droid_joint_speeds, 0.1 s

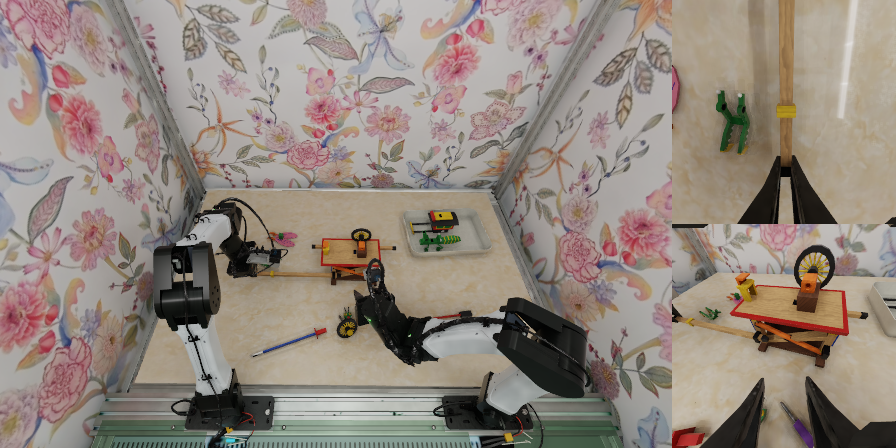R joints 61 92 34 24 35 26, 275 -20 89, 84 30 -45, 30 -95 -8, 40. L joints 5 113 82 -61 13 97, 359 301 51, 0 -22 -98, -100 3 0, 10. Camera -137 60 876, 64 -1 -77, 0 -100 1

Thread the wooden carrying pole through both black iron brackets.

[0.00, 0.00, 0.00, 0.00, 0.00, 0.00, 0.56, -0.06, -0.01, -0.01, 0.01, 0.00, -0.06, 0.93]
